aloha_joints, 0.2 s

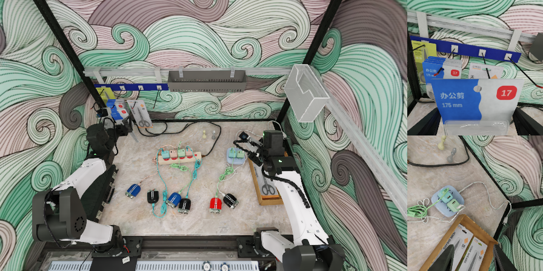R joints 1 66 63 -38 -1 -48, 344 -291 251, 75 4 -66, 52 -65 55, 46. L joints 5 85 55 27 7 -8, 480 332 302, 100 -3 -6, -2 -99 16, 84. Camera -108 -69 883, 64 1 -77, 0 -100 -1
[0.094, 1.481, 0.962, 0.464, 0.129, -0.146, 0.87, 0.025, 1.160, 1.101, -0.661, -0.014, -0.840, 0.48]

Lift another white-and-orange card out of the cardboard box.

[0.169, 1.542, 0.911, 0.604, 0.220, -0.027, 0.82, -0.041, 1.218, 1.166, -0.827, -0.036, -0.783, 0.48]
